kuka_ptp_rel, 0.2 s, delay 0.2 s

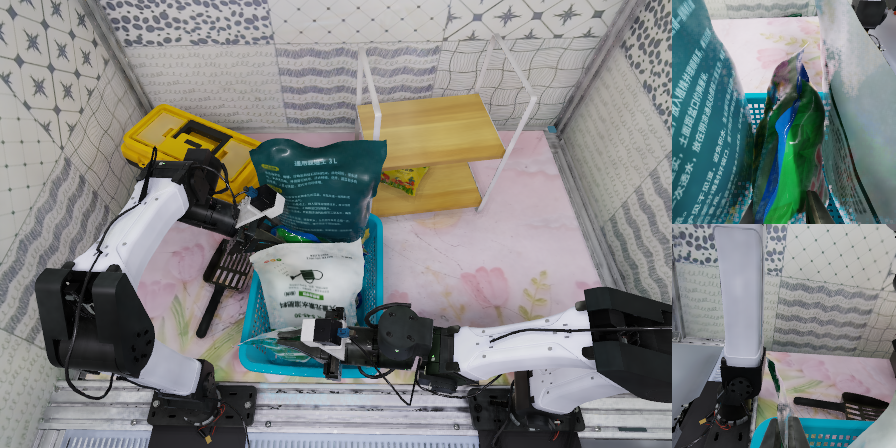R joints 80 82 32 48 -5 -9, 62 122 224, 9 100 -4, 99 -8 14, 8. L joints -5 86 71 -74 59 89, 250 143 215, -6 -86 -50, -100 7 0, 27. Camera -127 25 842, 55 3 -84, 2 -100 -3

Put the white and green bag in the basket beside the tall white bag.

R: PTP_REL {A1 0.14, A2 1.05, A3 -0.70, A4 1.68, A5 0.24, A6 -0.14}
R: GRIP(0.0)
L: GRIP(21.8)
